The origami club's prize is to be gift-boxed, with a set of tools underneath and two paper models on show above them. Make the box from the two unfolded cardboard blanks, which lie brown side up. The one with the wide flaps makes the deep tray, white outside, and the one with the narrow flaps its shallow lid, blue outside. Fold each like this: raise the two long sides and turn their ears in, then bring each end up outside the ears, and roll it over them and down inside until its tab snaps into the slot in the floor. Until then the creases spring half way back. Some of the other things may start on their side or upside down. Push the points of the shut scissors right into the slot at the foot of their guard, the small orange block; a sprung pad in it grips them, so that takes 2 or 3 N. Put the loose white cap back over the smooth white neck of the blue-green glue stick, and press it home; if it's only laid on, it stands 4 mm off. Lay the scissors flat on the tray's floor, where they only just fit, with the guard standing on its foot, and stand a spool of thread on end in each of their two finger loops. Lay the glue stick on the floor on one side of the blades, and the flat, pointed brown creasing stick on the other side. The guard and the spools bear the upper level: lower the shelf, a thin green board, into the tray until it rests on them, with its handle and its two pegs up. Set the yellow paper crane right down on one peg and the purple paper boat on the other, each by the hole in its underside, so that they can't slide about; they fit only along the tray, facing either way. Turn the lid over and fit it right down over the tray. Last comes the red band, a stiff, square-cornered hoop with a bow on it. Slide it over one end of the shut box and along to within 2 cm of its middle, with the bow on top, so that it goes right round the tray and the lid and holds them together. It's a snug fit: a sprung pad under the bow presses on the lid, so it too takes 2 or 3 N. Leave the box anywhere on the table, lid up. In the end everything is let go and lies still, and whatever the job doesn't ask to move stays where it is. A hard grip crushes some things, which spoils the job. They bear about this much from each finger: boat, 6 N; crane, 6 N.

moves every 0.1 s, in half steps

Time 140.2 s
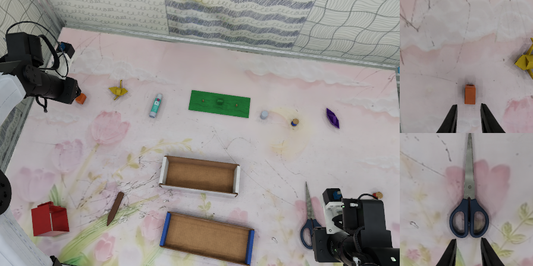C569 R577678250500598519600500501030 L414677347508592539596503473030

R499496506 L505498503503508493500
R499498504 L503498504503506493500
L503498504503504493500
L501498504
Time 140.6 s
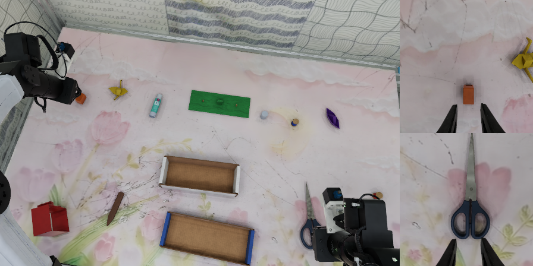C569 R577678250499598520600501502030 L414677347511591539596500471030

hold
hold
hold
hold
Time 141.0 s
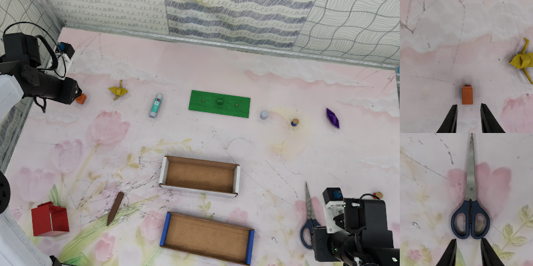C569 R577678250499598520600501502030 L415677347513591539596499470030

L499500504
L499498504
R502504502 L496502499518500497512
R505510503500502498500 L495506493535498493512
R507516503 L495508483547498489507
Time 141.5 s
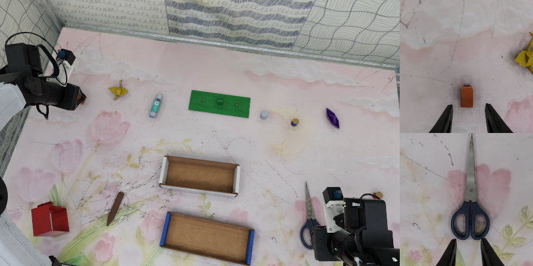C569 R577678251499598520600501502030 L414683344515589542596498471041

R508522501500504498500 L493484493559498487500
R506540501 L493456517571498487500
R506556501 L496448525577498486500
R505566503 L497452523575498487500
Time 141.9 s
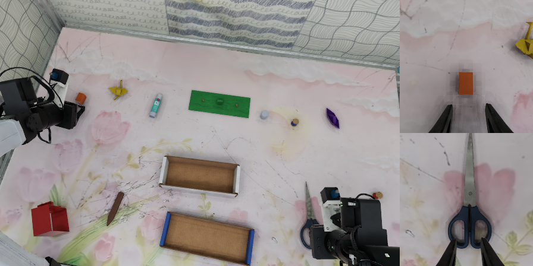C569 R577683251499598519600501501030 L413687340520576562596498472041

R505564507 L499456520573498485500
R503542510 L501462532561500489500
R503522510 L504470542549500493500
R503510508 L506486542536500495500
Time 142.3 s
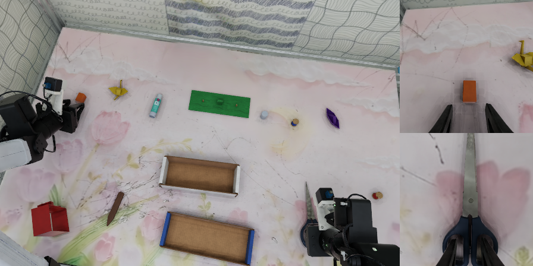C569 R578689252499598520600501501030 L413686344522557579596500473041

R504508499 L509494521521500495500
R503510493 L510498513514500496500
R503510491 L512500510510500497500
R503508491 L511508508
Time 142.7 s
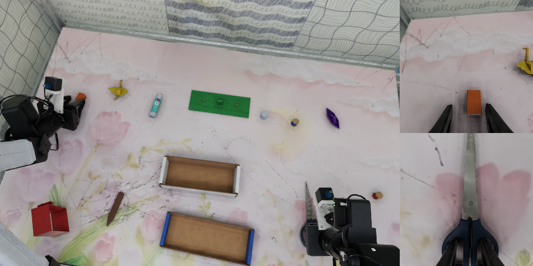C569 R578689253499598521600501501030 L412687346522552583596501473041

R503504495 L511512508
L512508510
L510504515
L510502513
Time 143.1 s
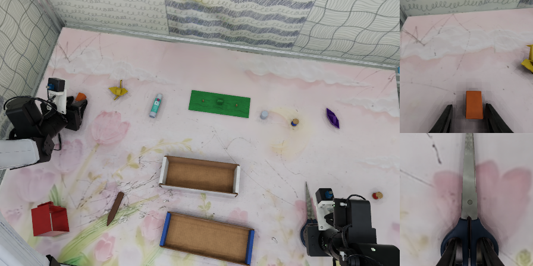C569 R578690252499598520600501501030 L413689348523551583596501473041

L509502509
L509502503
L508502501
L508502499
L508502499
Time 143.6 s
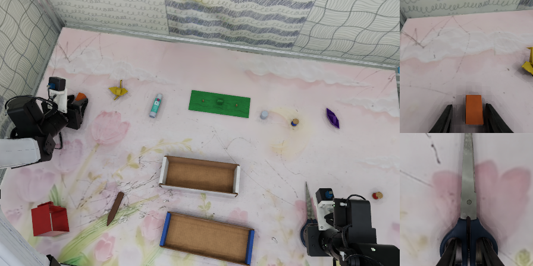C569 R578690252500598520600500500030 L413689349523550583596501473041

L506502499
hold
hold
L497502496
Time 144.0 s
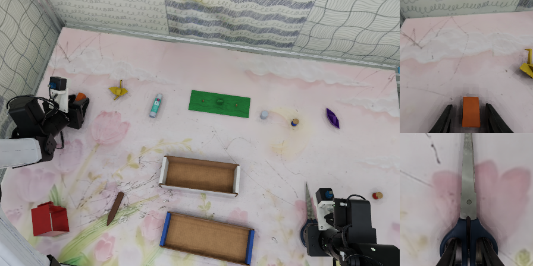C569 R578690252500598520600500500030 L414689349524550583596500473041

L499502496
L499502496
L499502496
hold
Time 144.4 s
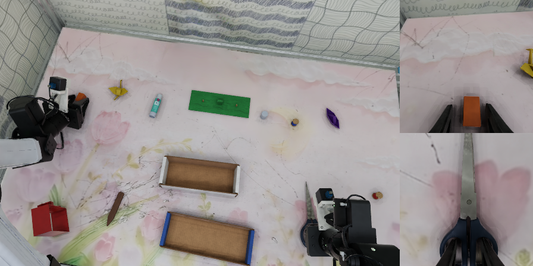C569 R578690252500598520600500500030 L414689349523550584596500473041

hold
R498500498498500500494 L500502498498500500494
R498500500498500500494 L500502498498500500494
R498500500498500500488 L500502498498500500488
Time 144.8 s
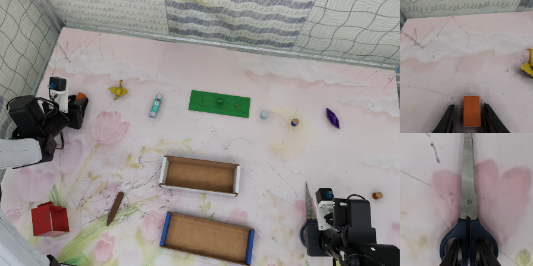C569 R578690252499598520600500500022 L414689349523550584596500474035

R498498500500500500488 L502502498498500500488
R500498500500500500489 L502502498498500500488
R500498500500500500490 L502502498498500500488
R500498500500500500494 L502502498498500500488
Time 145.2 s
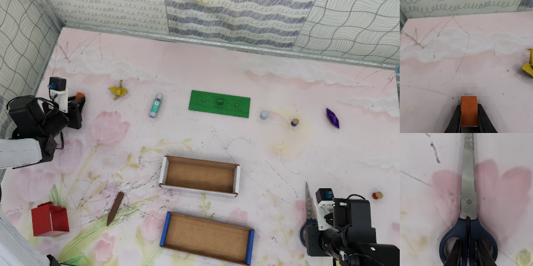C569 R578690252500598520600500500018 L414689349523550584596501474018

R500498500500500500494 L502502498498500500490
R500498500500500500494 L502502498498500500494
R500500500500500500504 L502502498498500500494
L502502498498500500494
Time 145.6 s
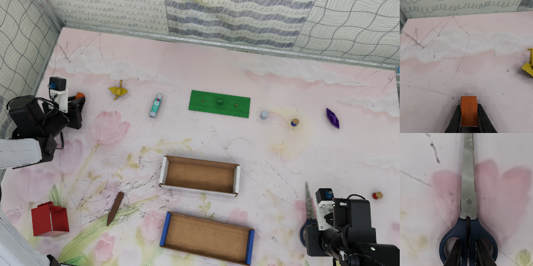C569 R578690252500598520600500500018 L414689349522550584597501474018

L502502498498500500504
hold
L502502498
L502502498
R498470500500490500500 L503472495498514500500
R498440500500478500500 L507442495498526500500
R478418532502456502500 L543426477498540500500
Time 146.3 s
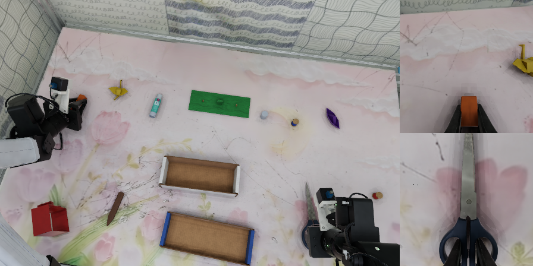C569 R578685252499598519600500505018 L416688346527554579595498468018

R459408561505438503500 L574410467506548501500
R439428576501422504500 L612416451510552500500
R429450576499412504500 L638434435510556500500
R428468570497408505500 L654456422508564499500
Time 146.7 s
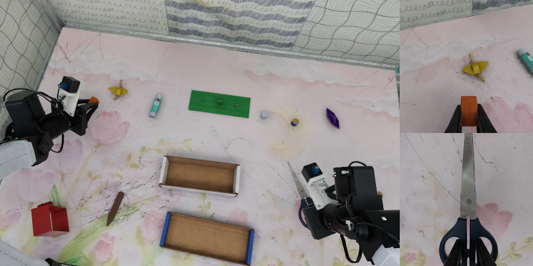C569 R572674265493598518593499538018 L433678338545555570585498447018

R432472569499406504500 L650462423508568499500
R432472571501404506500 L642460426510572499500
R432472571503402508500 L644456426510574497500
R425474578503400508500 L646458421510578497500
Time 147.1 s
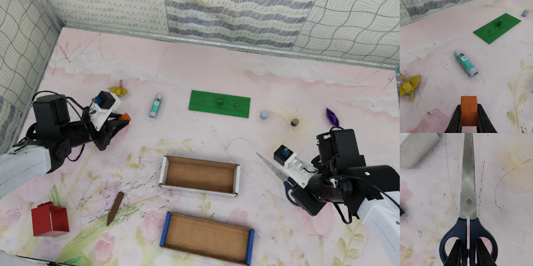C569 R563670278487598512568500574018 L456676324567556548561496421018

R420474583501400508500 L648458421509578495500
R424490570501402508500 L646452425513574494500
R433506551499406508500 L645450427515570492500
R442514517497430509500 L643454428513562490500
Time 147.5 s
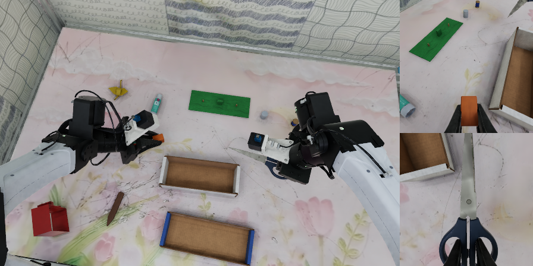C569 R555669291482598508534499594018 L478675311579557523531495405018

R443514500495452509500 L641456432511556490500
R446506494497472509500 L618472448508554489500
R451500497500482510500 L594488464506556489500
R466498501500490510500 L568498484505544491500
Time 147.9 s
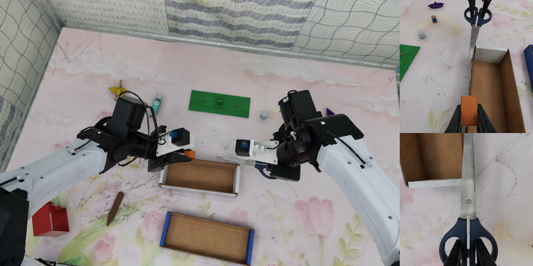C569 R548671291482598502516501599018 L500673299583556496498496400018

R476498502500492510500 L554496494505530491500
R482498503499494508500 L544486495504518489500
R482498503499494508500 L542478500504512487500
R482498501499494508500 L530478510504506487500
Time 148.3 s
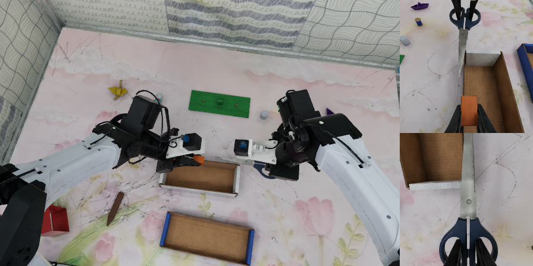C569 R548671292481598502516501599018 L505674296582556489489496401018

R482498501499494508500 L520480515504504489500
R486498498499496508500 L515480518504502489500
R488498500499496506500 L515480520504502489500
R494500499 L515482518504502489500
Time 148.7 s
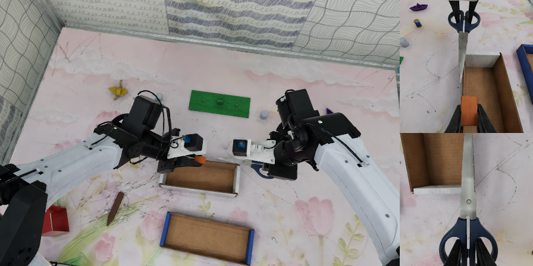C569 R546671292478598501514502599018 L506673296582556489489497401018

L515482518504502489500
L512484514504502489500
L510486511503502491500
L505492507501500494500
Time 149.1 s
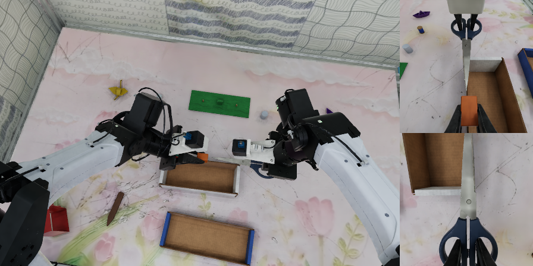C569 R546671292477597501513502599018 L507672298584553488487498401018

L501496506
hold
hold
hold
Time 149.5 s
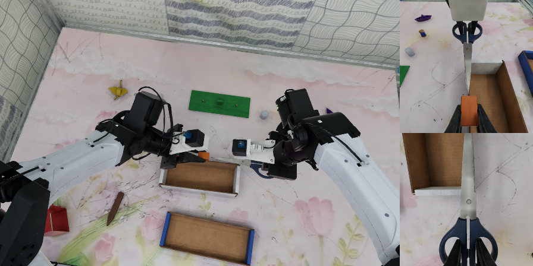C569 R546671292477597501513502599018 L508671298585552488487499401018

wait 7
R500500500 L501502496
R498500498 L503502493500502502500
R496500499 L505502493
R493500497 L505502491
R496500499 L503502493
L503502493
L503500493
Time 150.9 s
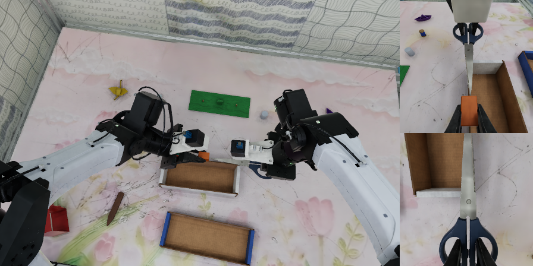C569 R545671291477597501512502599018 L508671298585552488487499401018

L505496493
L505494493
L505492495
L504488497500498502500
L504486497
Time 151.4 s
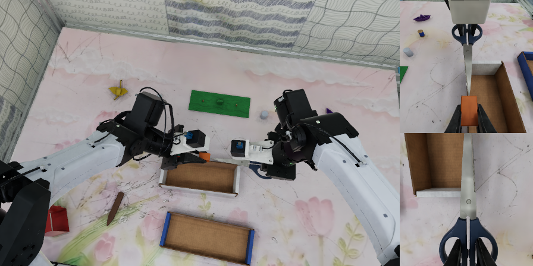C569 R545671291477597501512502599018 L509671298585552488487498401018

L506484497
L508484497502498502500
L514486496
L518488497
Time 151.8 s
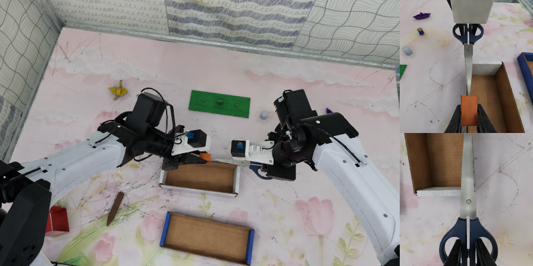C569 R545671291478598500513503599018 L509671297584553488488496401018

L522486497
L526486498
R494500503 L530484497506500497500
R492500503 L532484499508502497500
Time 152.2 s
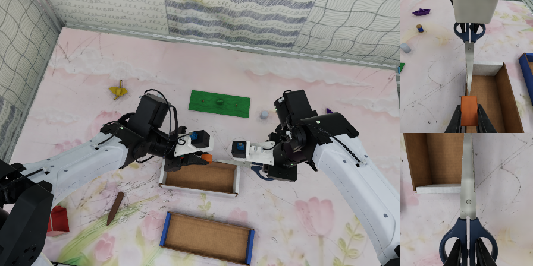C569 R546671291480598500513503599018 L510672297583555489490495401018

R490498503 L536482499507502495500
R488498502503498506500 L540482498507504493500
R486498502503498506500 L538482496507506493500
R484498502503496506500 L536480497509506493500
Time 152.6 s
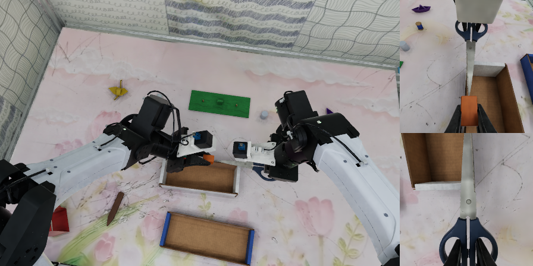C569 R547672290481598499514504599018 L511673297582556489492493401018

R483494505503496508500 L532476499511506490500
R483494507505496507500 L532474499511506490500
R483494507503496508500 L532474499511508490500
R483494507503498508500 L532474499511508490500
R483494505503496508500 L532474499511508490500
R485494506503498508500 L532474499511508490500
R485494506503498508500 L532474499511508490500
R483494507503496508500 L530474499511508490500
R483494505503496508500 L530474499511508490500
